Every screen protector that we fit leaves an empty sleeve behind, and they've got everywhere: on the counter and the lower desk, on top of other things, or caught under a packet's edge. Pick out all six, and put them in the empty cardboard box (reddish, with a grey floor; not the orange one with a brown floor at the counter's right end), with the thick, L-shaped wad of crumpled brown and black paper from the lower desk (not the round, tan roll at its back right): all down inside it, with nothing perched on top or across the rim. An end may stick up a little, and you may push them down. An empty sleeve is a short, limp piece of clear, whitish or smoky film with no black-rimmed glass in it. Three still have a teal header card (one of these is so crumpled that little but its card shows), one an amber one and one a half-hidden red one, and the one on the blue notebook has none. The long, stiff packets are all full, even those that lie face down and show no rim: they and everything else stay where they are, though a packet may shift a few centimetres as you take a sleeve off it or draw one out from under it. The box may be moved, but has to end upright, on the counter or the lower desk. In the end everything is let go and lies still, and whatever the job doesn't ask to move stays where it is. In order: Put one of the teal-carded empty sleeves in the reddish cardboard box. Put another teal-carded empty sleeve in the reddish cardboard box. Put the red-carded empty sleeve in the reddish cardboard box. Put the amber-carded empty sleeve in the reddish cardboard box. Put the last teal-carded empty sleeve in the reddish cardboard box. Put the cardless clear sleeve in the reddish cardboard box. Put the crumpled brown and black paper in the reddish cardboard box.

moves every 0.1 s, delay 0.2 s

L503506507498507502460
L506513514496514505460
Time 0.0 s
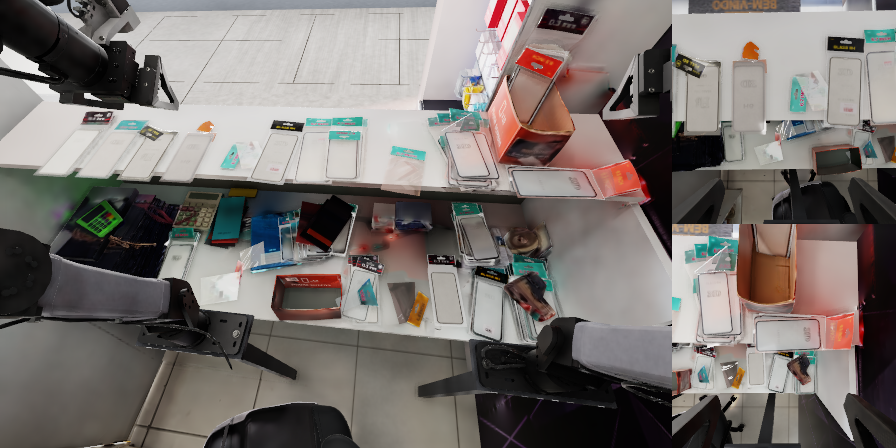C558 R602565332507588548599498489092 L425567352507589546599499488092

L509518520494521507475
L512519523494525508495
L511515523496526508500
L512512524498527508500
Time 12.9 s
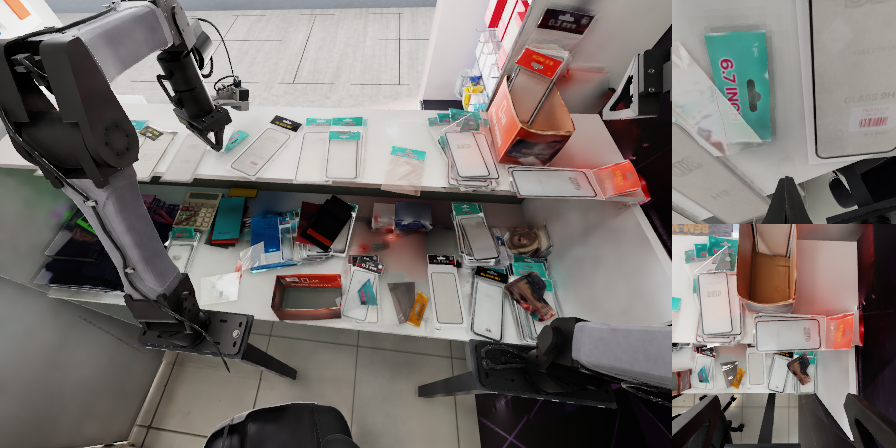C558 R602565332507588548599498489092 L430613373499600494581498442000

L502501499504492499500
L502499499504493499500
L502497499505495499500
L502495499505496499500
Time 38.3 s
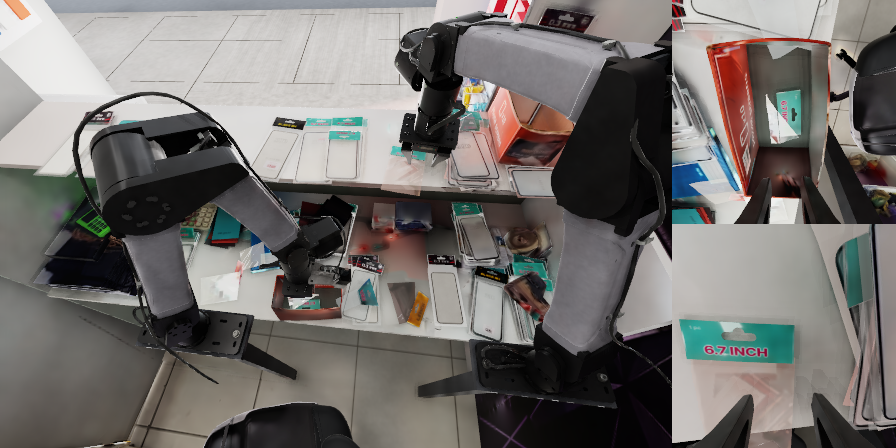C558 R544615362504599510596499473045 L475671312497600499498499400023

R499511503
R499511502
R499511502
R500500500
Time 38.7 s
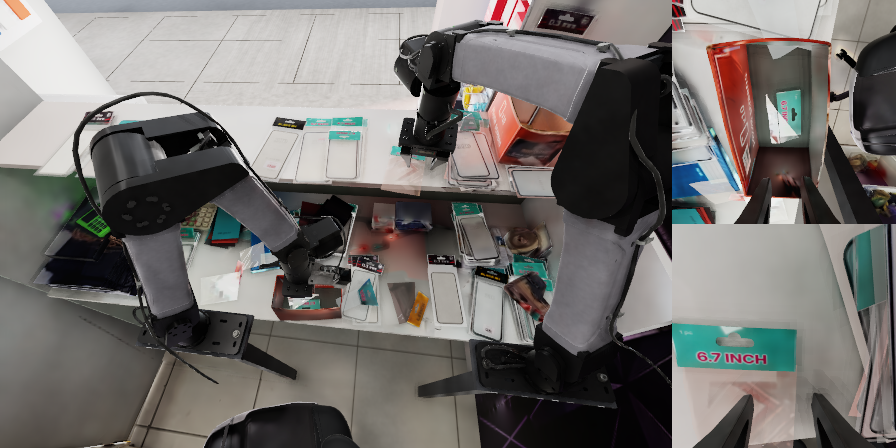C558 R544617362504599511596499473045 L475671312497600499498499400023

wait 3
R499502501
R499503501
R500503501500500500460
R500503500500500500460
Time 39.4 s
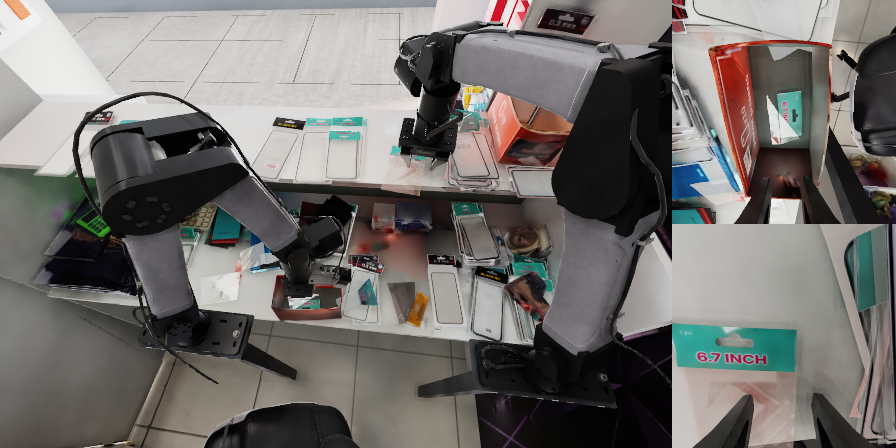C558 R544617362504599511596499473044 L475671312497600499498499400023

R501504498499500499478
R501504498499500499491
R502504498499500499491
R502503498499500499491
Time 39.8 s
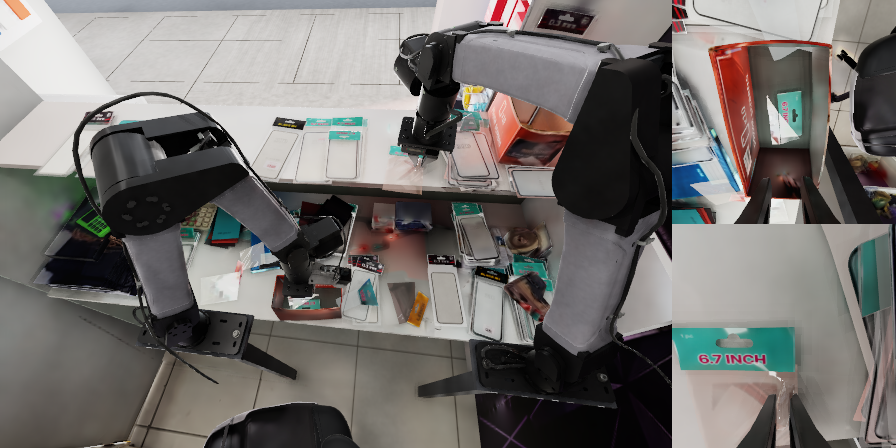C558 R543617363503599512596500473010 L475671312497600499498499400023

R500486500501500500491
R499469503503500501491
R498451504506499502491
R496437505509499503491
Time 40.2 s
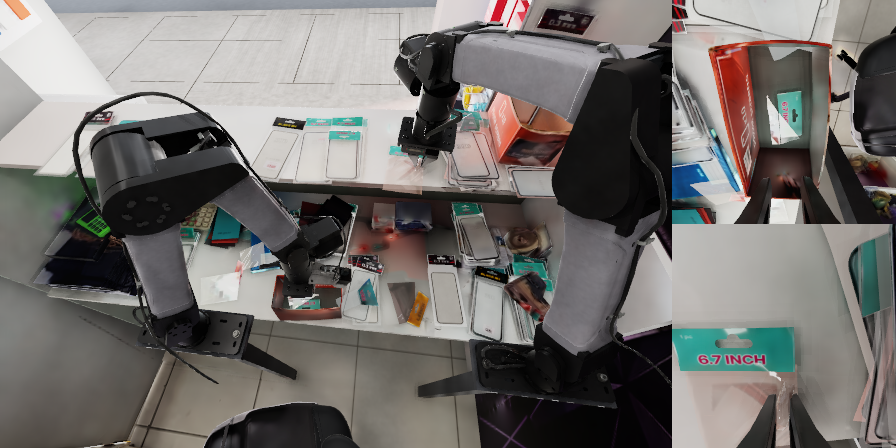C558 R543617363503599512596500473010 L475671312497600499498499400023

R495429499510496503491
R495423492511494503491
R496438489509494502491
R499455487506496501491
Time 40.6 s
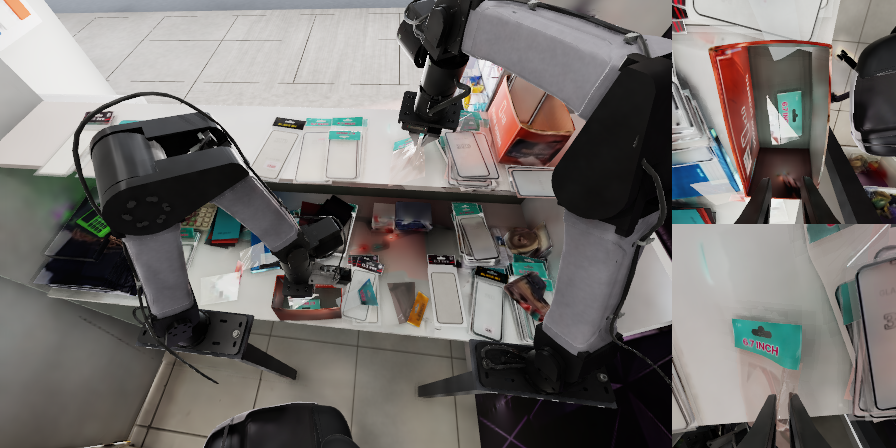C558 R541602367499598521597506475010 L475671312497600499498499400023

R502473488503497500491
R502481492
R501482494503498500491
R501481495503498500491
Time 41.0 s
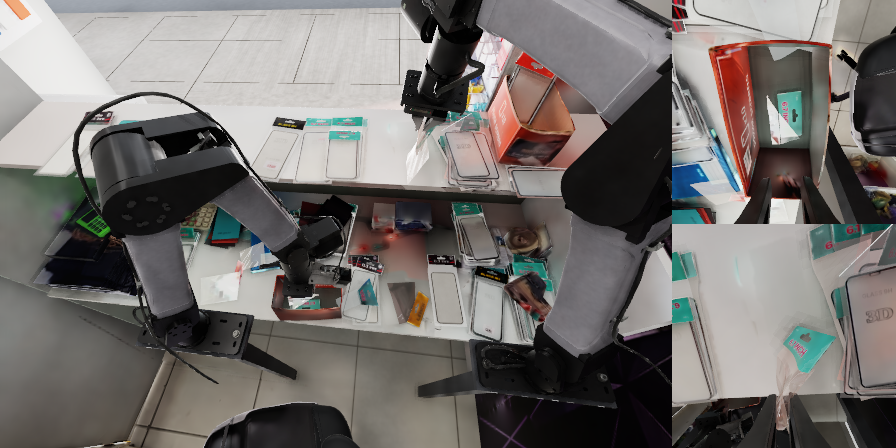C558 R540595365498597524597508477010 L475671312497600499498499400023

R500482496503499501491
R500484497503499501491
R500490498
R500497499
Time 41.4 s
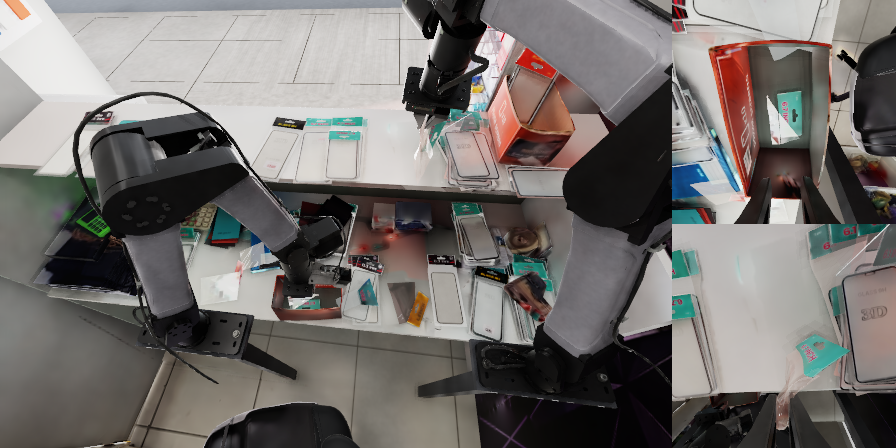C558 R540591364497597526597509479010 L475671312497600499498499400023

hold
R499503501
R499503502
R499503502
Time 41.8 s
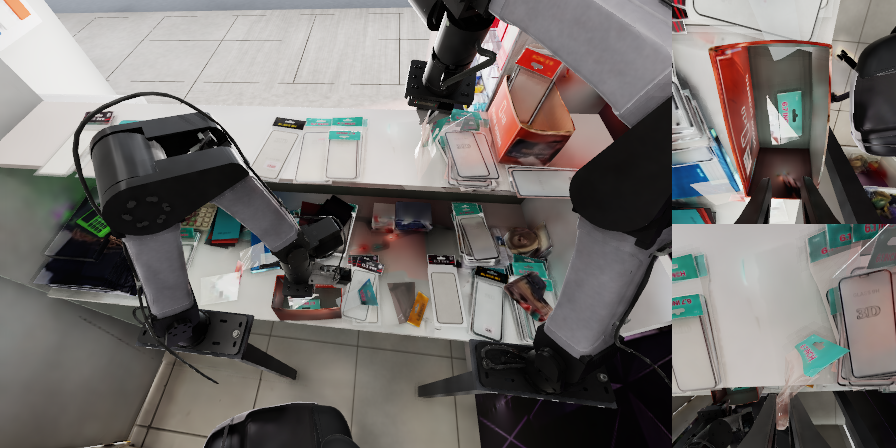C558 R541590364497596527597509479010 L475671312497600499498499400023

R499503502
R499503502
R500503501
R500503501
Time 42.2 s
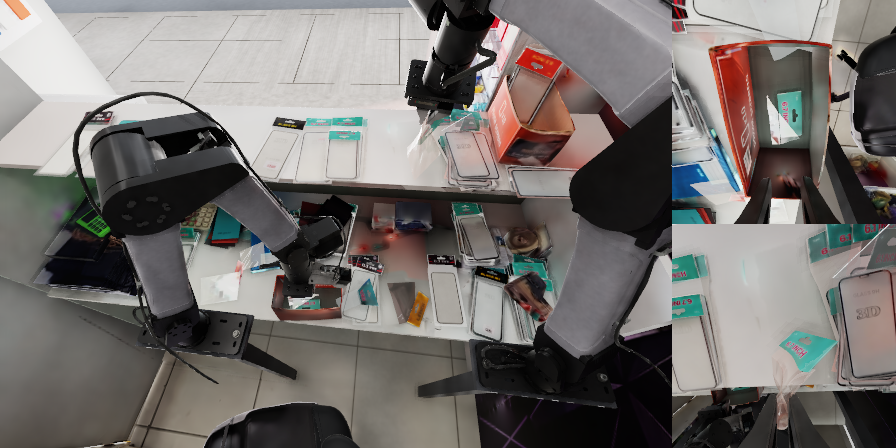C558 R541589364497596527597509479009 L475671312497600499498499400023

R500503501
R500503501
R500503501
R500503501
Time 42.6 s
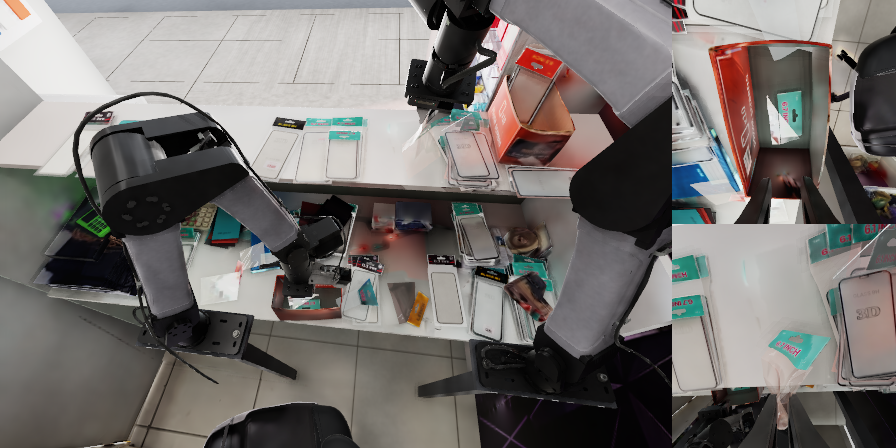C558 R541589364497596527597509479009 L475671312497600499498499400023

R500503501
R500503501
R500503501
R500503501
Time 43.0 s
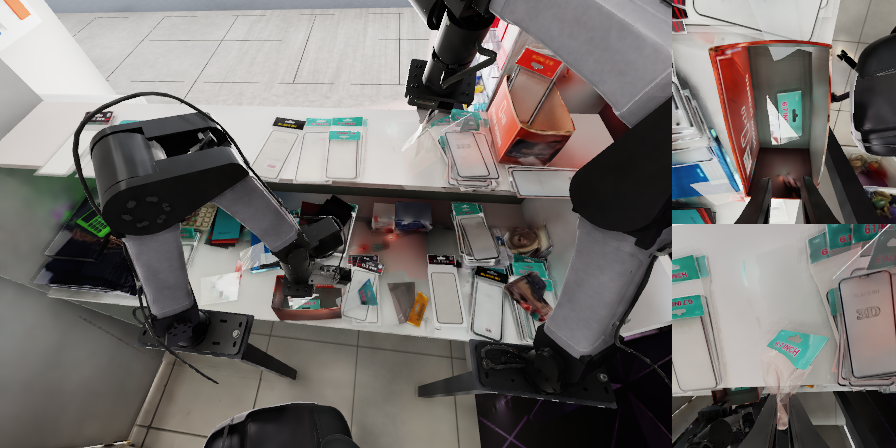C558 R541589364497596527597509479009 L475671312497600499498499400023

R500502501
hold
hold
hold
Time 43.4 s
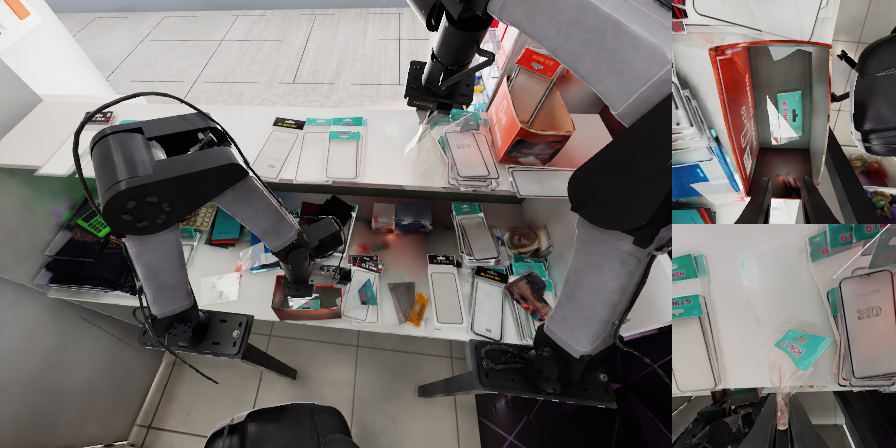C558 R541590364497596526597509479009 L475671312497600499498499400023

hold
hold
hold
hold
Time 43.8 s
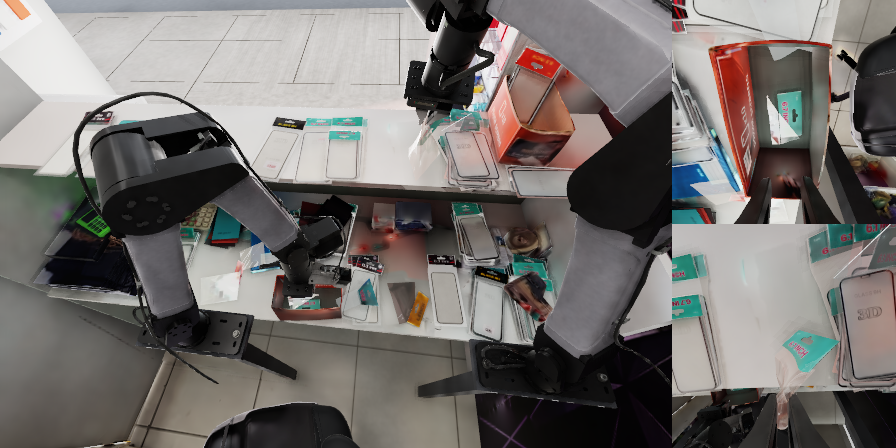C558 R540590364497596527597509479009 L475671312497600499498499400023

hold
hold
hold
hold
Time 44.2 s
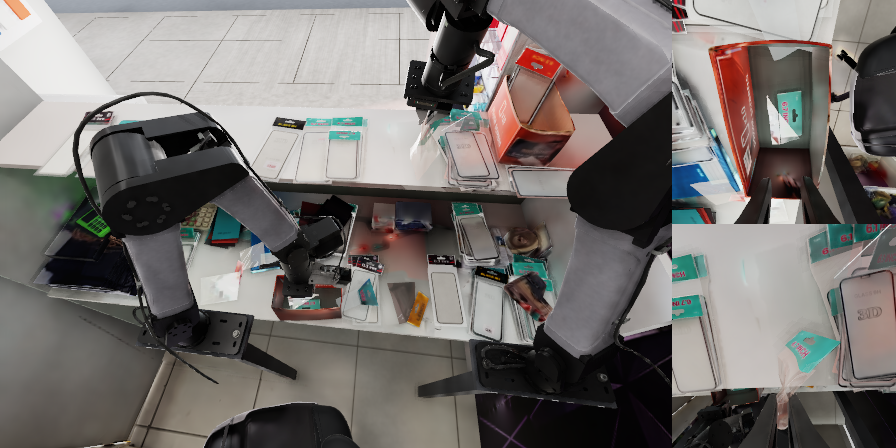C558 R540590364497596527597509479009 L475671312497600499498499400023

hold
hold
hold
hold
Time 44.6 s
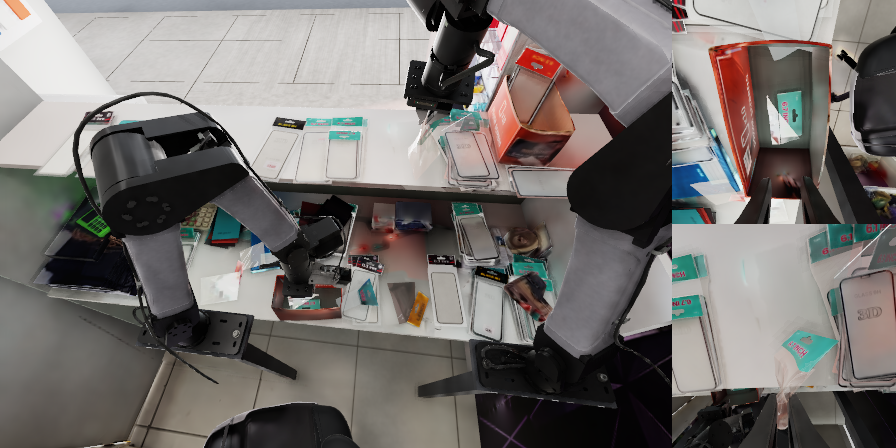C558 R540590364497596527597509479009 L475671312497600499498499400023

hold
hold
hold
hold
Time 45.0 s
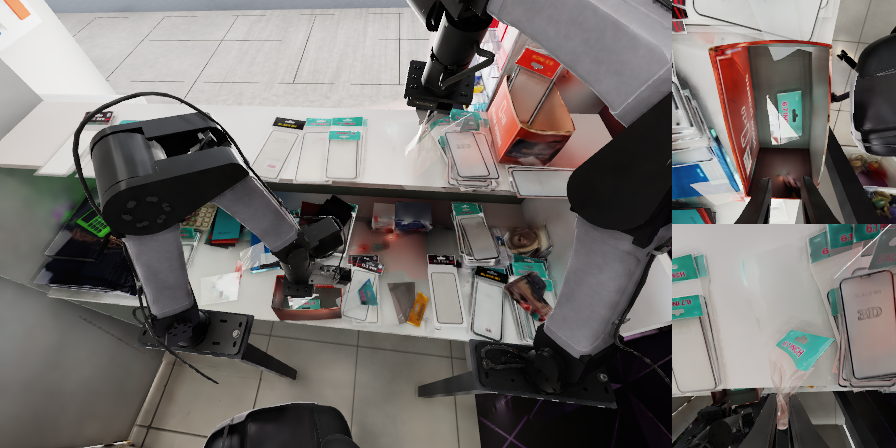C558 R540590364497596527597509479009 L475671312497600499498499400023

hold
hold
hold
hold
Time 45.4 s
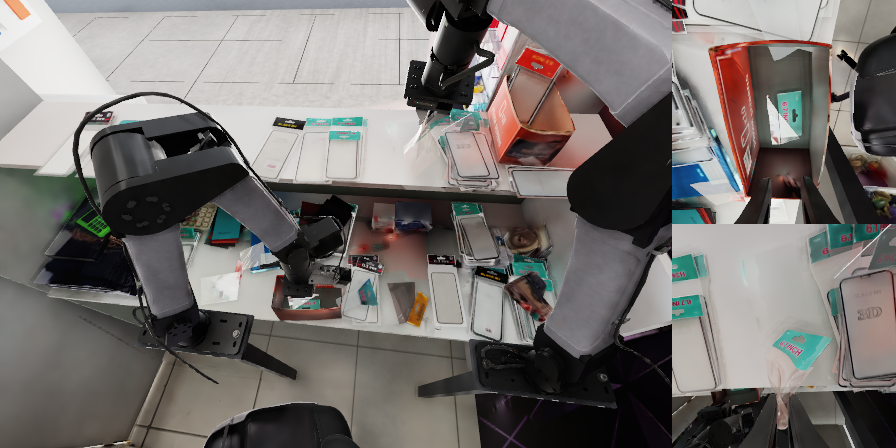C558 R540590364497596527597509479009 L475671312497600499498499400023

hold
hold
R489507491500493499492 L486500504498495501522
R479513482499487498492 L472500507496490501522
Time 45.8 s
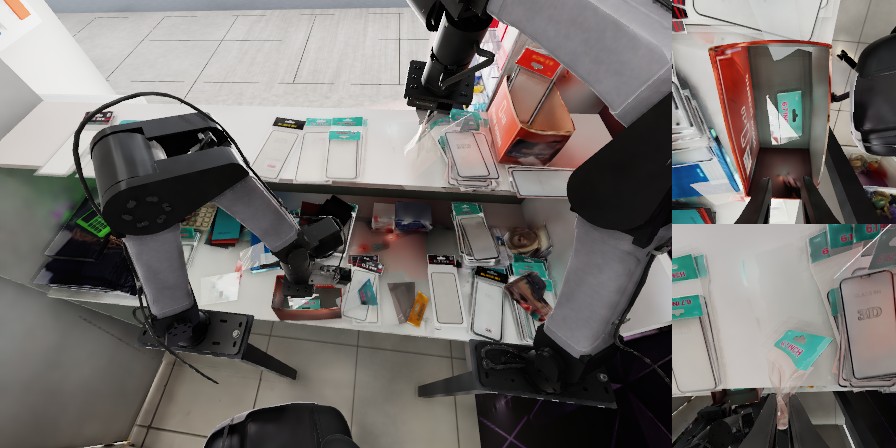C558 R540590364497596527597509479009 L475671312497600499498499400023

R476516479499485497492 L469499507496489502511
R471511478501482498492 L467499509497486501500
R469505480505481500492 L469499509497486500500
R474500483506483501492 L471499508497487499500
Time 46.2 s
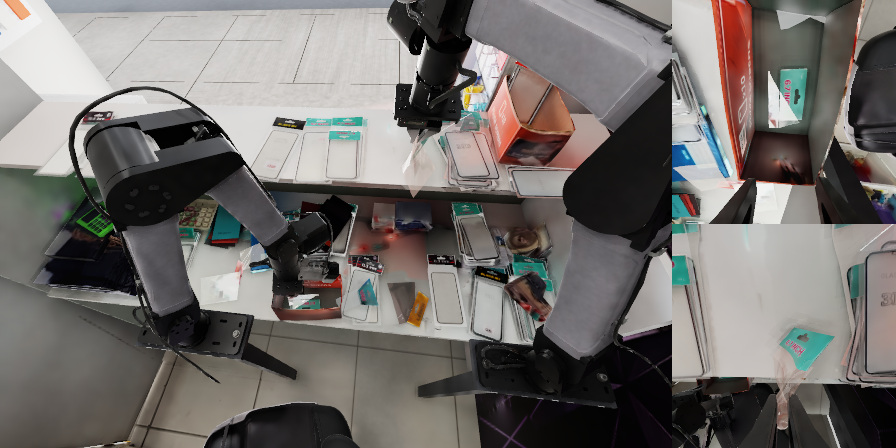C558 R535598358499598519600502492009 L465673314493600495511496401045

R472501481506482501492 L473500508498486499500
R472505479504481500492 L475502508499486498500
R475505481504483501492 L479502508500487498500
R473509478502482500492 L477504507500486499500
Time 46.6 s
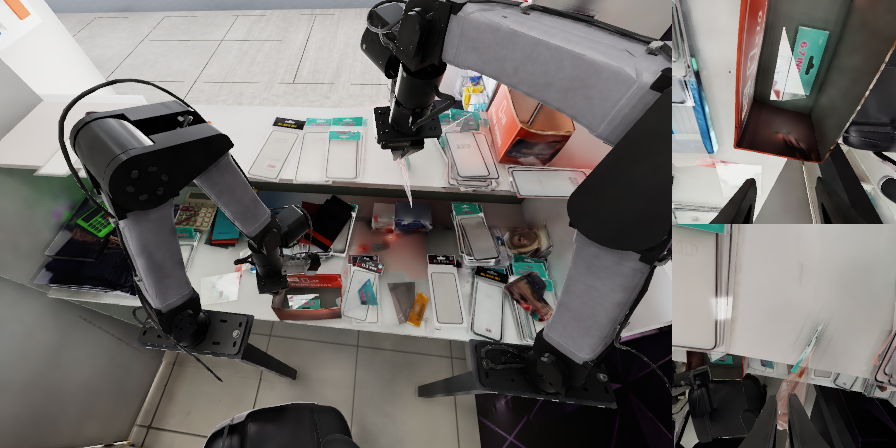C558 R526601351498598519599500511009 L454674315491599490529493405045

R470513475501481500492 L475506506500485500500
R472514477500483501492 L477507505500487500500
R469519474498481501492 L474508503499486502500
R466525472496479502492 L474509504500484502500
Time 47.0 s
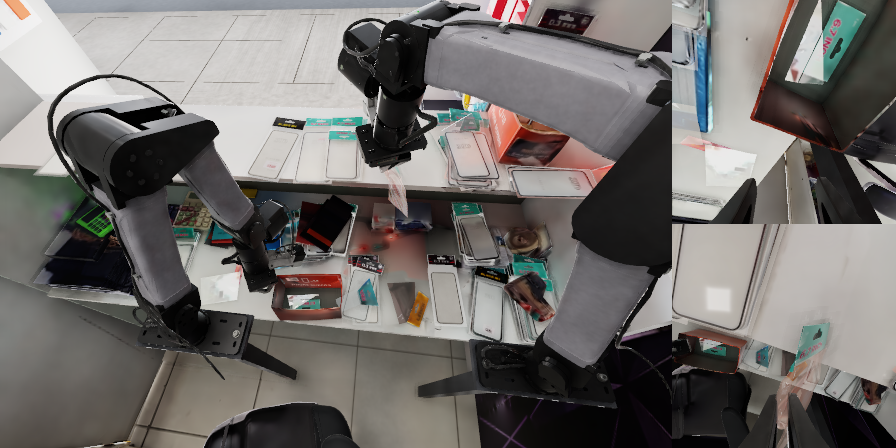C558 R520603346499597522596495528009 L445675316492599488546492412045

R470522476496482502492 L477507505501486502500
R469524478497481501492 L476508504501485502500
R467526481498480500492 L475508505501483502500
R473525483498483500492 L479508504501485502500
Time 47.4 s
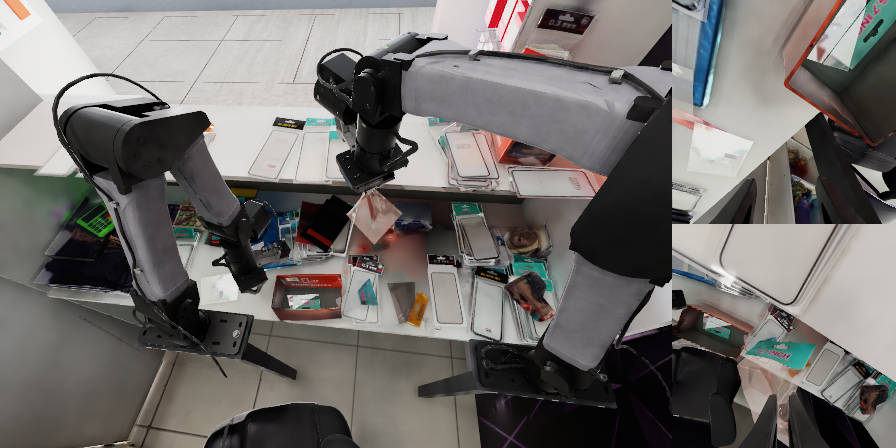C558 R511608339496598518589495546009 L438678317492599485560493420045

R471529481497481499492 L478508504502484503500
R470530481497480499492 L477508506502482503500
R474525485498483500492 L479507505502484502500
R472527482497481500492 L477507506502482502500
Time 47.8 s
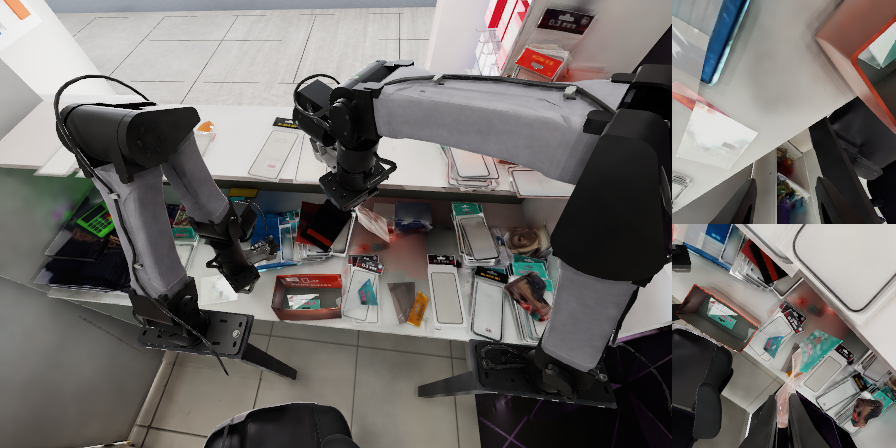C558 R504615334496599515578494562009 L431681317493598484573494432045

R470527482497479500492 L477508510503481502500
R474523485498483501492 L480507509503484502500
R471526483497481500492 L479507513504483502500
R467524483498480501492 L478508517506482502500
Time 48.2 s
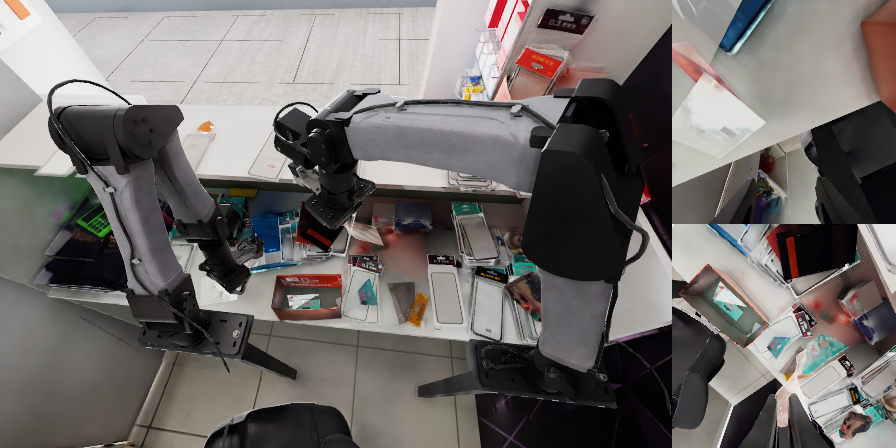C558 R497624329498599511565493576009 L424683316494598482585495448045

R471519487498483502492 L480507517505484502500
R468522485497481502492 L478507516505483501500
R467523484497480501492 L476507516506482501500
R470520487497483501492 L478506514505483501500
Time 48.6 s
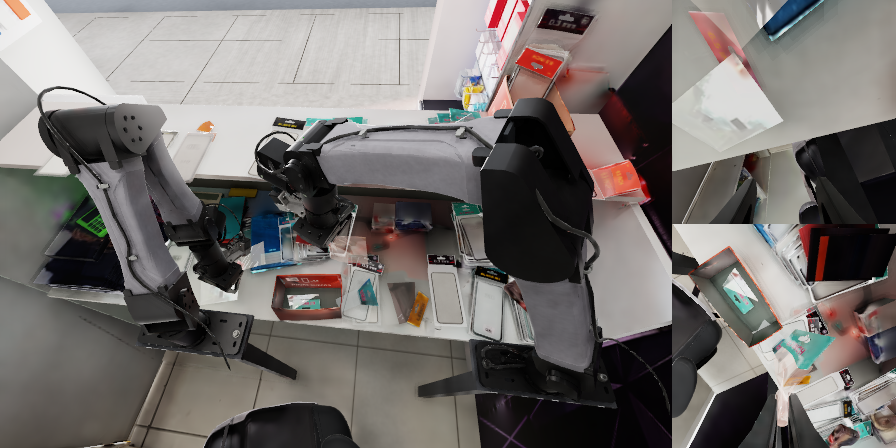C558 R490631325499600508551493586009 L419686319496599484592498462045

R470524483496481500492 L477507514505482501500
R470526482496479499492 L475508515506481501500
R475521485496482500492 L477507514506484500500
R478526481495481498492 L476507513506483500500
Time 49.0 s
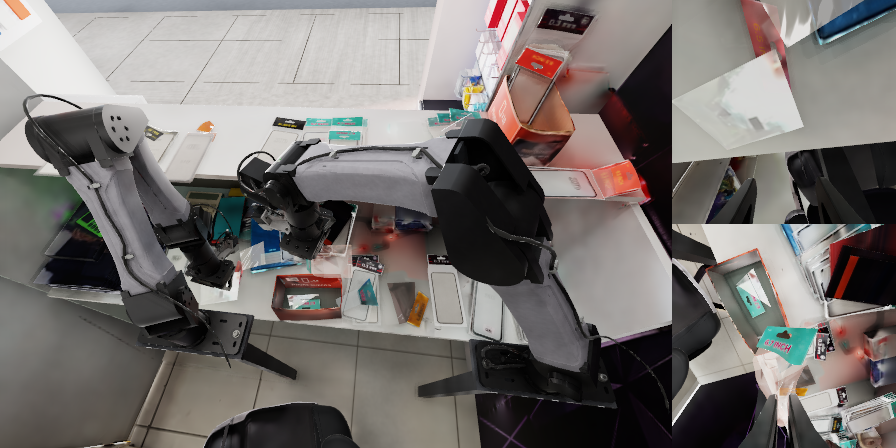C558 R481638322499600507534494594009 L412688320498599486598499480045

R479530479494480497492 L475508514506483500500
R481527482495483497492 L477507513506484500500
R489534481495486496492 L476508513507484500500
R495538482494488496492 L477509512507484499500
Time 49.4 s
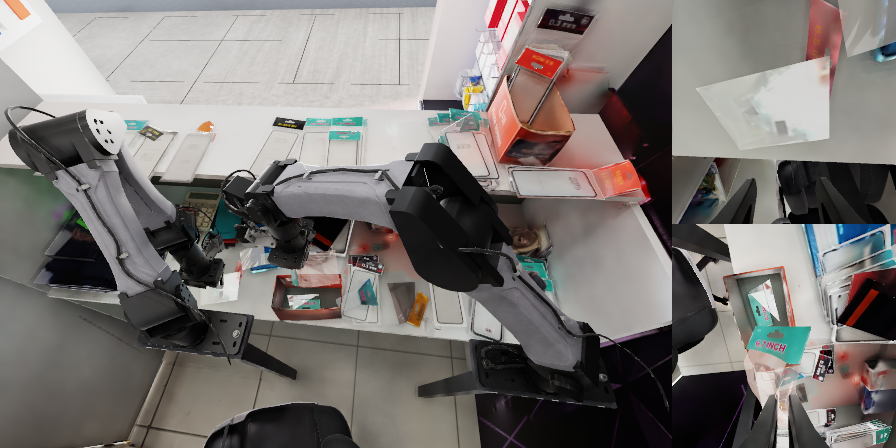C558 R473646319499600505516495599009 L405690321499599488600501498045

R495542485495490497492 L475510511507483499500
R494546489496493499492 L477514512508484499500
R493547491497495501492 L480517512508486499500
R492540492498497503492 L485516511507490498500
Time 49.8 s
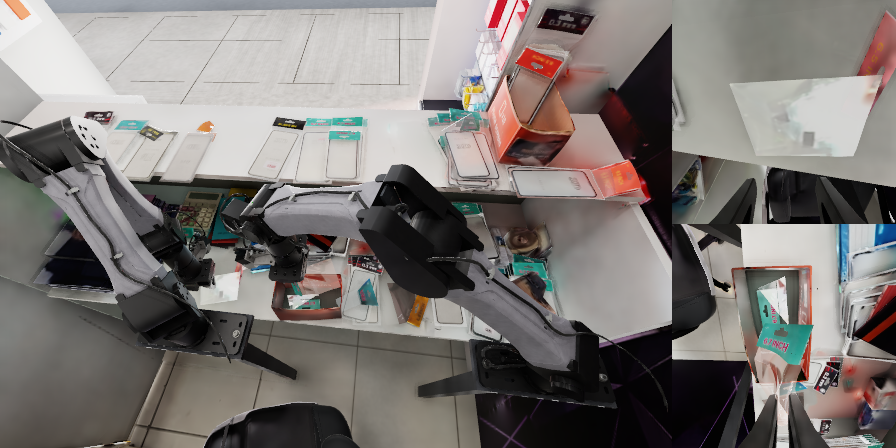C558 R473659316505600502506498600009 L398694322499600491599502514045

R493542492498498503492 L489510512507493499500
R496547491498499502492 L492503513507496499500
R498541491497499501492 L494501513506498499500
R500543494497499501492 L496500511505498499500
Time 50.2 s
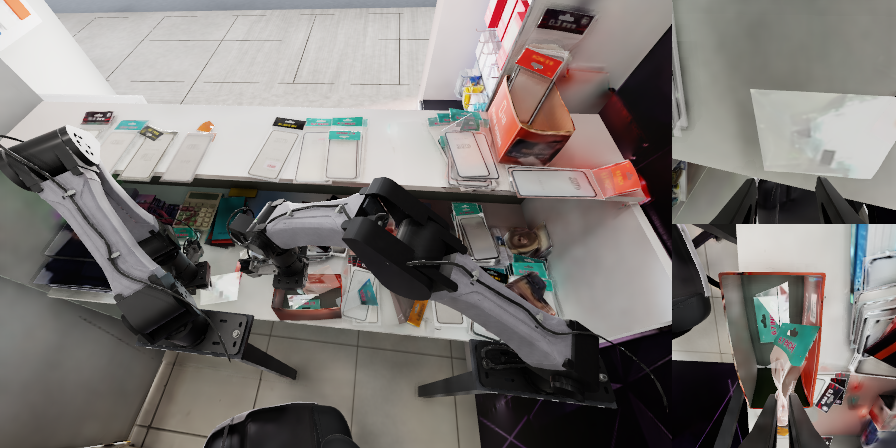C558 R471669317504600503505497600009 L395698322500600493598501522045

R500543498497499501492 L496500510504498499500
R499543503497499502492 L496500510504498499500
R499543506497500502492 L496500509504498499500
R496528504498500503492 L498500505
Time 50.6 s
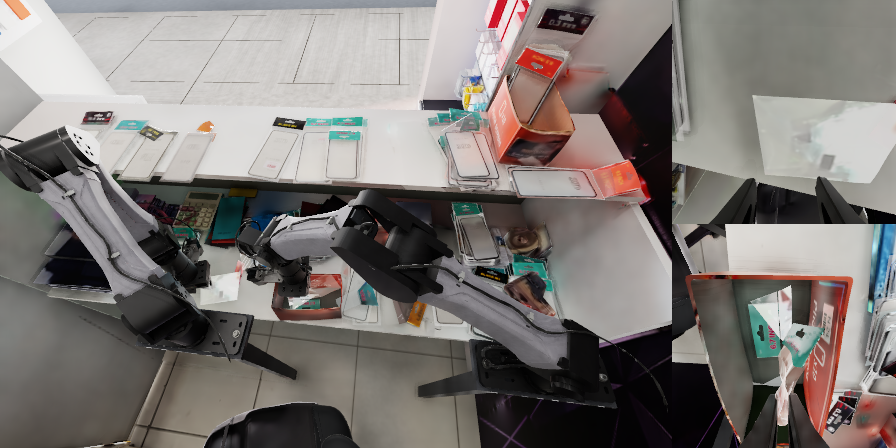C558 R472682316506600502503498600009 L395698323501600495597501523045

R497519503498500503492 L500500502
R505518496497500500516
R507517493496500499516
R508517493496501499513
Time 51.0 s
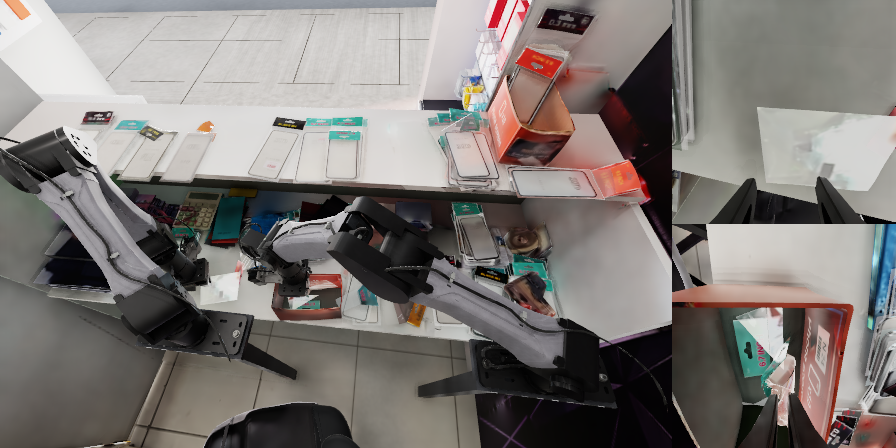C558 R469684319502600504503496600011 L394698324501600498597499524045

R507516493496501499500
R505510495497501500500
R502504498
R503493497
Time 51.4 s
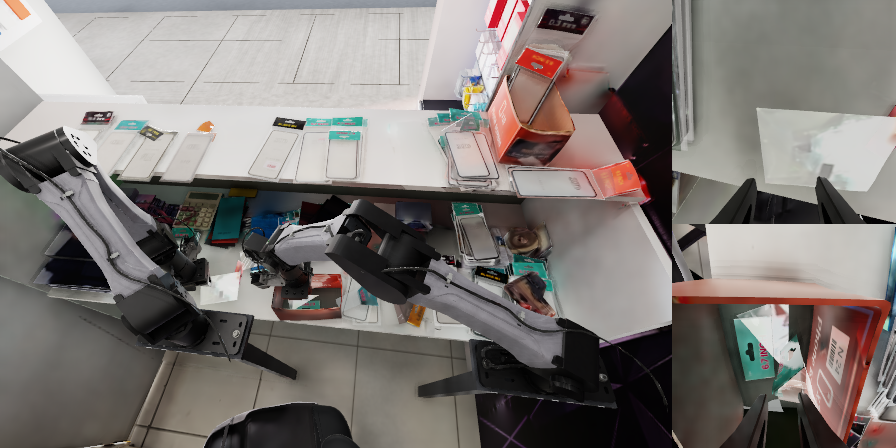C558 R470688318503600502503498600024 L394698325501600498597499524045

R505482497
R505472496
R503464496
R500460497
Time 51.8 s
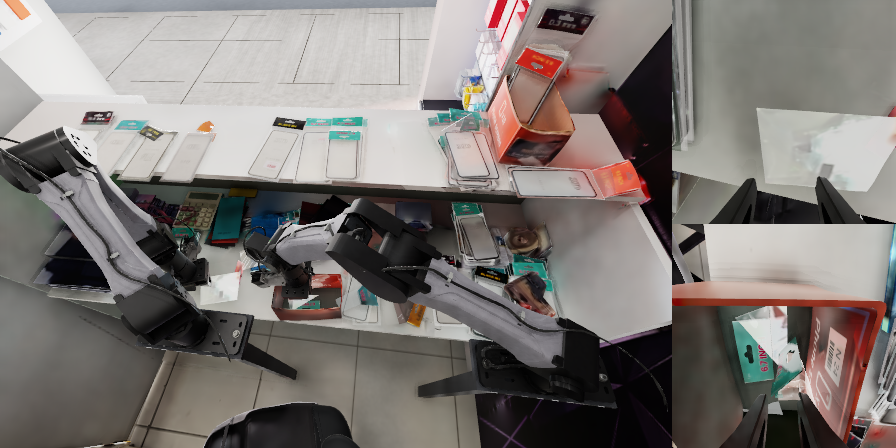C558 R471688318502600501503499600024 L394698325501600498597499524045

R498456499
R495454501
R494454502
R494456502
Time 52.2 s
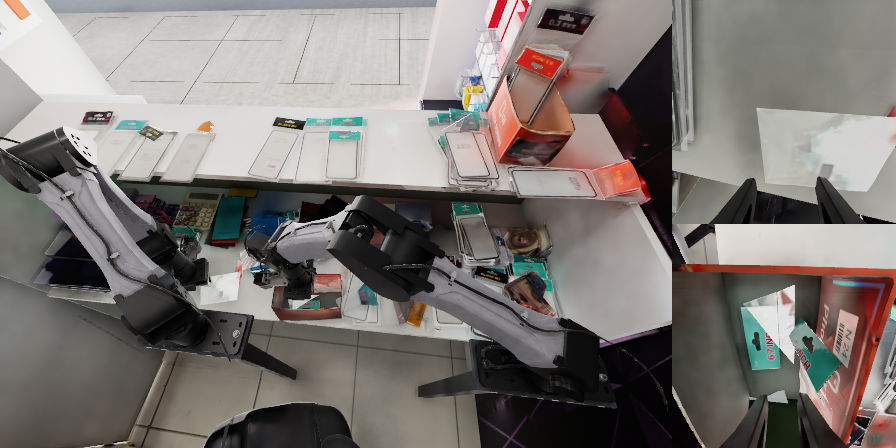C558 R473685317504600499503501600024 L394698325501600498597499524045

R495458502
R496459502
R495459502
R495460502
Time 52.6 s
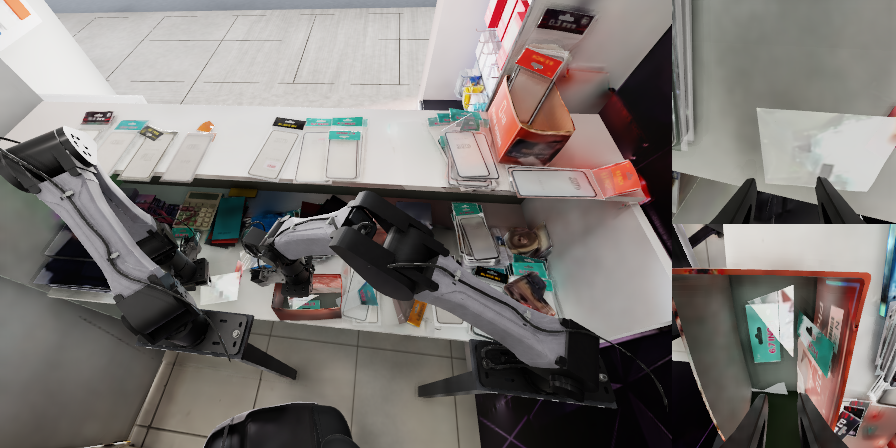C558 R473681317504600499503501600024 L394698325501600498597499524045

R495462502
R494464503
R494466502
R495467502
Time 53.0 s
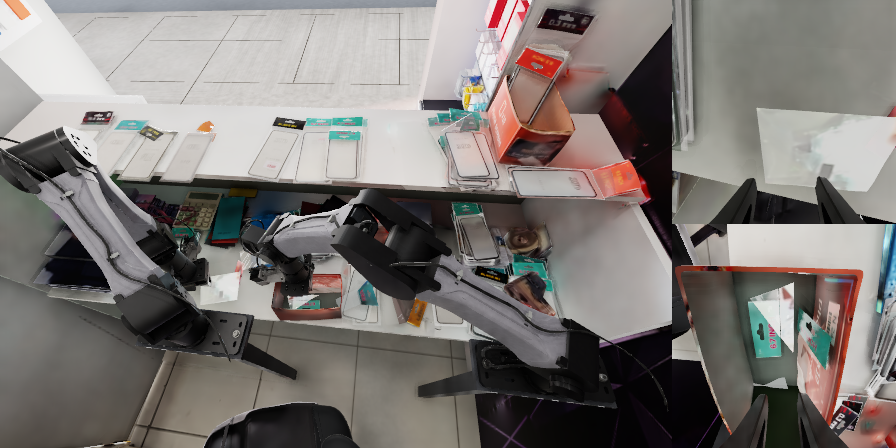C558 R473679317505600498503501600024 L394698325501600498597499524045

R494467503
R494467503
R494470503
R494478503
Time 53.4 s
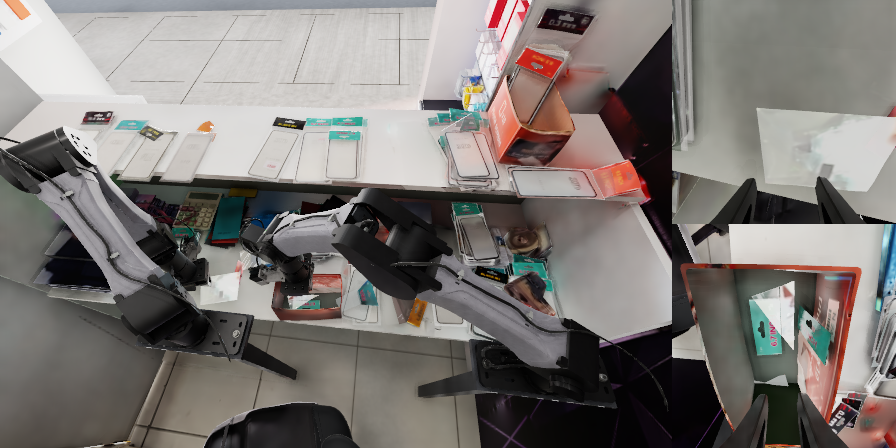C558 R473677316505600498503502600024 L394698325501600498597499524045

R497489502
R499499500
R500502500
R499502501
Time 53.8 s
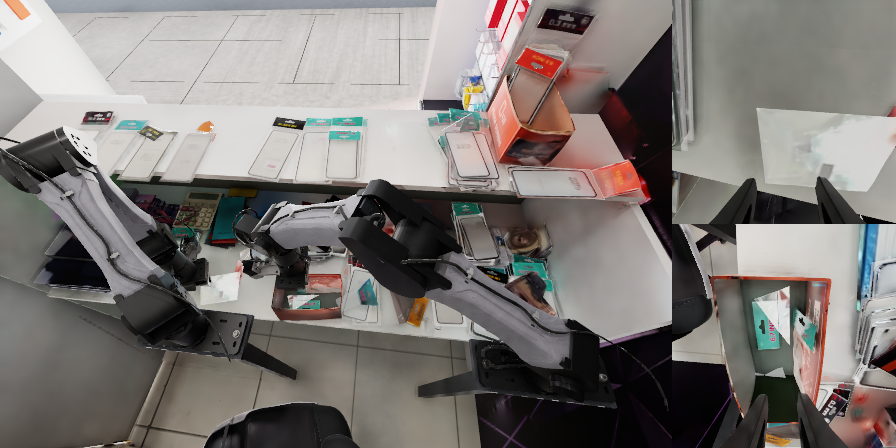C558 R472671317503600499503501600024 L394698325501600498597499524045

R499502502
R499502502
R499502502
R499502502
R499502501
R499502501
R500503500
R500503500
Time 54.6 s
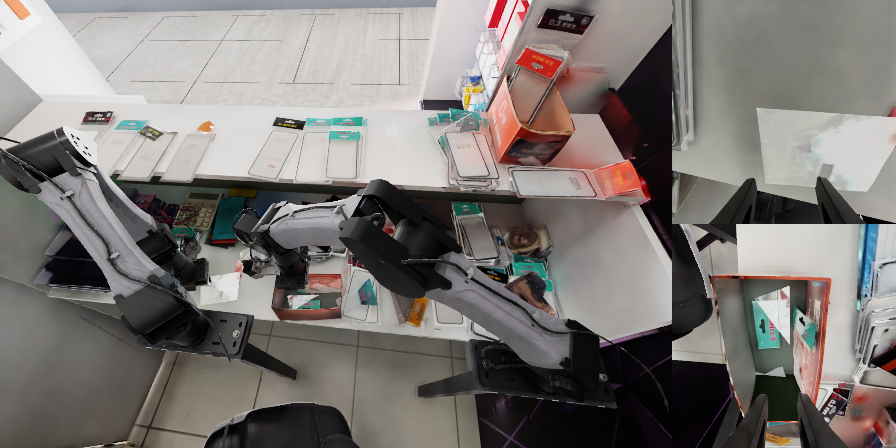C558 R471670317502600499503500600024 L394698324501600498597499524045

R500503500
R500503500
R501503500
R501503500
R501503500
R501503500 L497502501
R501503500 L495503501
R501503500 L493504501
R501503500 L491505502
R501503500 L488506504
R501503500 L489506504
R501503499 L492507502
R500503499 L495508500
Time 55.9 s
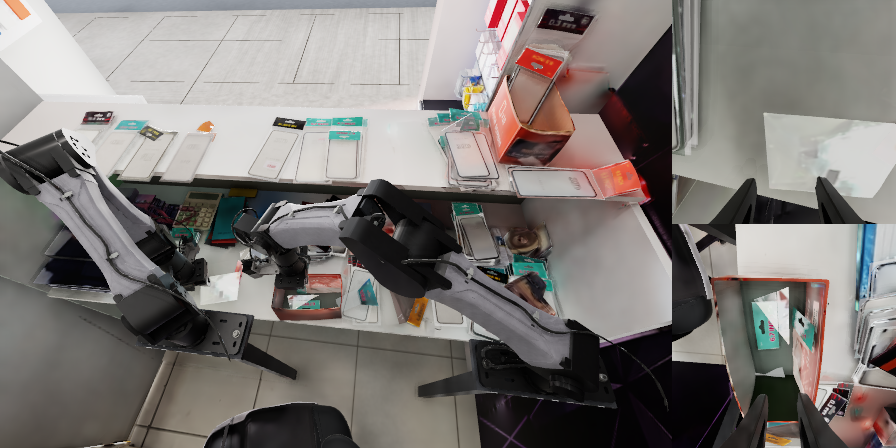C558 R471670317502600500503500600024 L392699325501600498597499526045

R500503500 L497509499
R501503500 L497510500
R500502500 L495510503
L494509504
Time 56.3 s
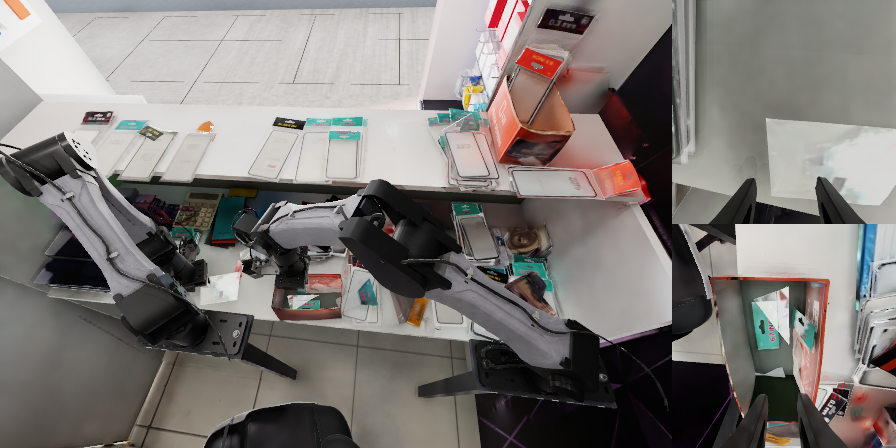C558 R471671317503600499503501600024 L393702324502600497597499526045

L493509505
L493509504
L494510504
L494510504
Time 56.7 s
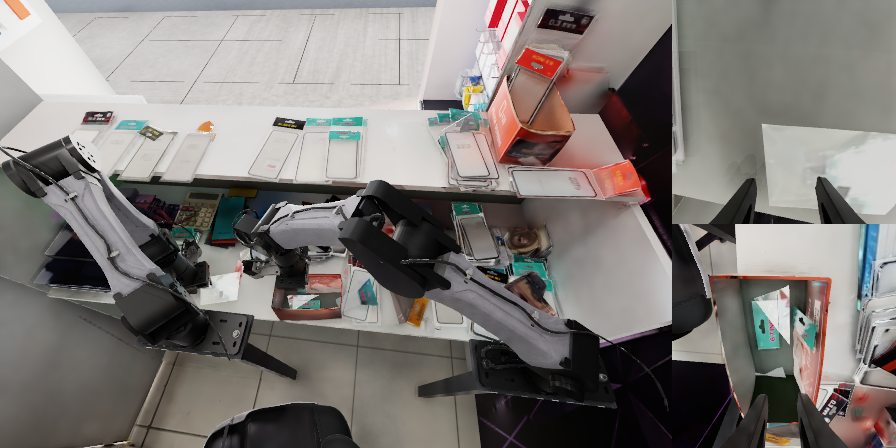C558 R471671317503600499503501600024 L393704324502600497597498526045

L494510504
L500500500500500500500
hold
hold
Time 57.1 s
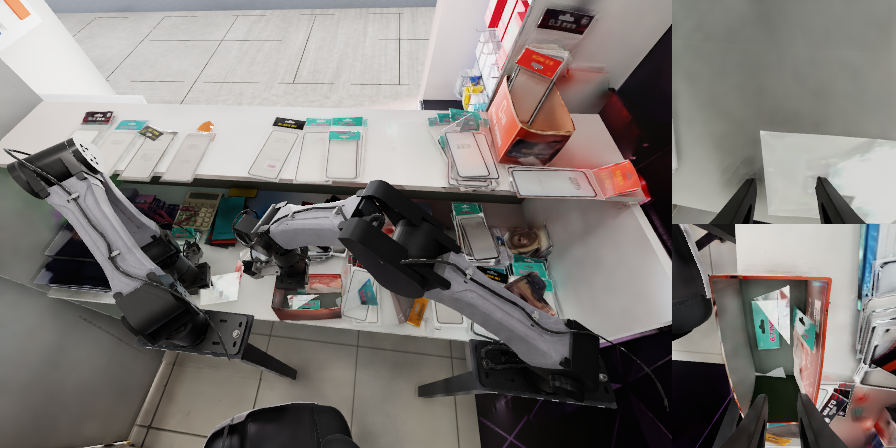C558 R471671317503600499503501600024 L393705324503600497597498525045

hold
L498502502
L498503502
L499503501500500500460
L499503500500500500460
L500504500500500500474
L500504499500500500490
L500504499500500500491
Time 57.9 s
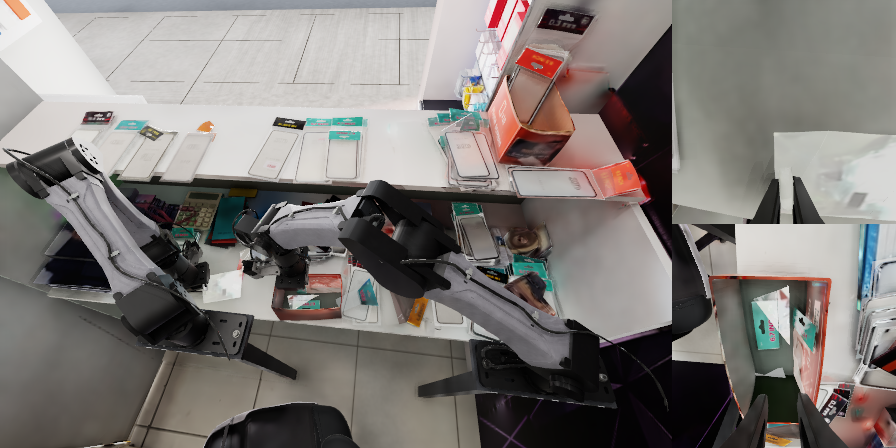C558 R471671317503600499503501600024 L392705325502600497597498525010

L500504499500500500491
L495488497
L489471495
L482454495
L478441497
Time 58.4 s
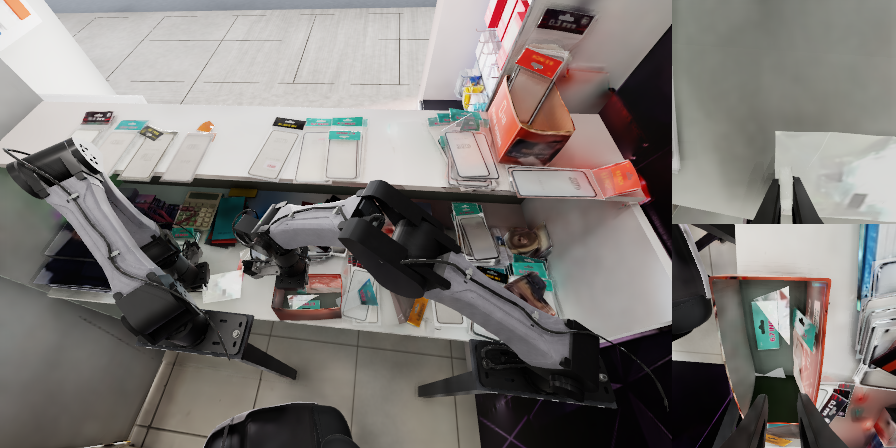C558 R471671317503600499503500600024 L392704324502600497596499526009

L484435499499504499491
L495433495496506497491
L512430488493510495491
L525429480490514494491
